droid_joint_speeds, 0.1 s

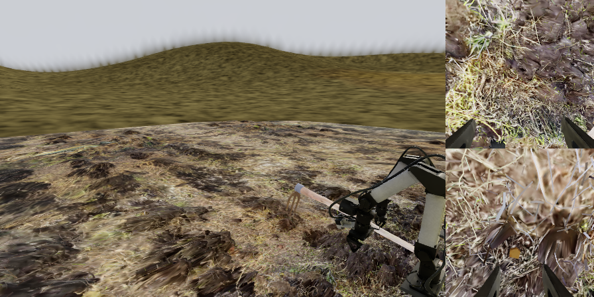R joints 0 130 64 -22 1 -24, 355 -280 71, 4 -1 -100, 40 -91 2, 42. L joints 2 90 44 -37 14 -1, 266 249 206, 15 -23 -96, 1 -97 23, 91. Camera -155 1408 876, 75 -62 -20, -64 -77 0

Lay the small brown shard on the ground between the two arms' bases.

[-0.01, 0.03, -0.08, 0.12, 0.00, 0.11, 0.54, 0.00, 0.00, 0.00, 0.00, 0.00, 0.00, 0.00]
